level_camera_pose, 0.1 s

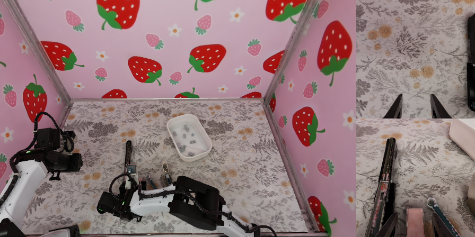R -172 831 357, 0 54 84, 100 -2 1, 47. L -406 743 387, -1 91 41, 100 0 2, 39. Camera 885, 0 77 64, 100 0 0
R457708339500554584600498501047 L398686347499591541600500502039

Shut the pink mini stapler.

R457707339500555583600498501048 L398686347499591541600500502040
